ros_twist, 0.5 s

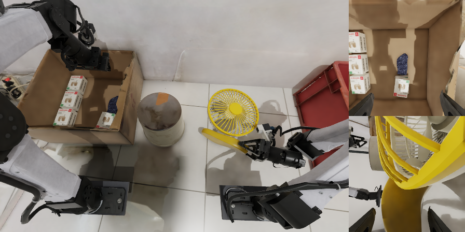R 200 -258 104, 31 92 -26, 2 -28 -96, 71. L 433 303 283, 32 3 -95, -2 -100 -4, 88. Camera 49 -1 724, 41 2 -91, 3 -100 -1

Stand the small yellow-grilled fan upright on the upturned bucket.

right_twist: {linear: {x: 0.002, y: -0.002, z: -0.001}, angular: {x: -0.01, y: -0.03, z: 0.00}}
right_gripper: {position: 0.017}
left_twist: {linear: {x: 0.000, y: 0.000, z: 0.000}, angular: {x: 0.00, y: 0.00, z: 0.00}}
left_gripper: {position: 0.089}
